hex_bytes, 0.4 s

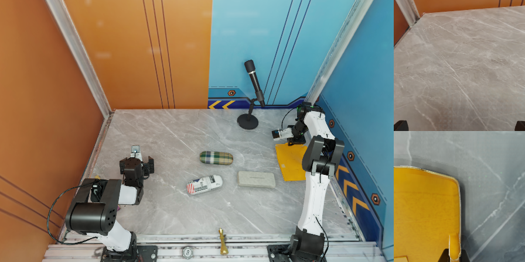R 474 849 643, 0 100 9, 4 -9 100, 8. L -274 807 521, -20 39 90, 98 14 16, 93. Camera 873, 0 76 65, 100 0 0

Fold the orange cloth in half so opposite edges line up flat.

7EF6D7498469849807FFF800800800800800800000
